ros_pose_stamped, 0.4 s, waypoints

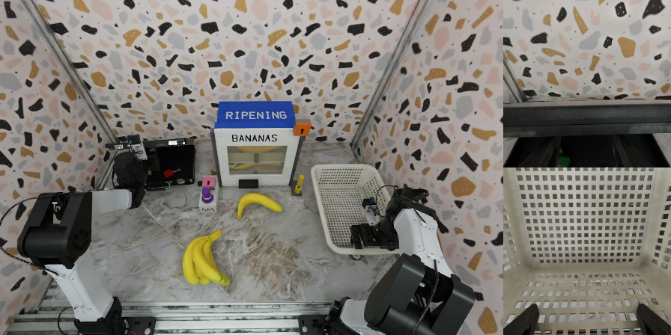R 214 -436 94, 11 -2 -99, -1 -100 1, 95. L 550 320 166, 98 9 -16, 9 -100 1, 51. Camera -60 -57 795, 64 -2 -77, -1 -100 1
right_pose: {position: {x: 0.2137, y: -0.4364, z: 0.0937}, orientation: {x: 0.998, y: -0.005, z: 0.057, w: 0.008}}
right_gripper: {position: 0.0948}
left_pose: {position: {x: 0.5496, y: 0.3195, z: 0.1664}, orientation: {x: -0.760, y: -0.037, z: -0.649, w: 0.027}}
left_gripper: {position: 0.0506}

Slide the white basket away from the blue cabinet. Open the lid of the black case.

right_pose: {position: {x: 0.2013, y: -0.4305, z: 0.0907}, orientation: {x: 0.999, y: 0.001, z: 0.035, w: -0.002}}
left_pose: {position: {x: 0.5986, y: 0.3281, z: 0.2206}, orientation: {x: -0.746, y: -0.033, z: -0.665, w: 0.028}}
left_gripper: {position: 0.0499}
